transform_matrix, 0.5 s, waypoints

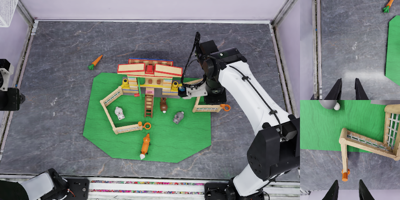R 312 -225 120, 2 -16 -99, 100 2 2, 32. L 266 415 196, 41 -1 -91, 1 -100 1, 21. Camera -1 -28 863, 38 3 -93, 3 -100 -2
right matrix: -0.018 1.000 0.019 0.312 0.987 0.020 -0.159 -0.225 -0.159 0.016 -0.987 0.120; gripper: 0.032
left matrix: 0.912 0.006 0.411 0.266 0.009 -1.000 -0.007 0.415 0.411 0.010 -0.912 0.196; gripper: 0.021

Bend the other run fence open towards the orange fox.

right matrix: -0.043 0.999 0.024 0.310 0.983 0.047 -0.175 -0.227 -0.176 0.016 -0.984 0.095; gripper: 0.034
left matrix: 0.913 0.012 0.408 0.266 0.014 -1.000 -0.003 0.414 0.408 0.008 -0.913 0.196; gripper: 0.023
